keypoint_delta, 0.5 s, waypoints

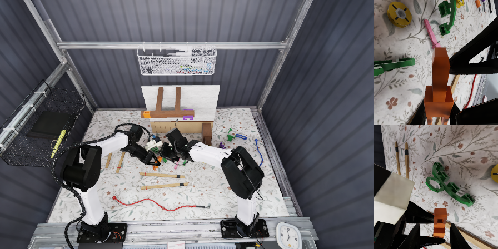R -127 785 455, -63 73 28, 75 66 -2, 35. L -156 822 425, 69 71 -16, 51 -63 -59, 25. Camera 891, 0 77 64, 100 0 0

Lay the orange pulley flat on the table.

R494513504498500498505505497 L500500500487516514512485486
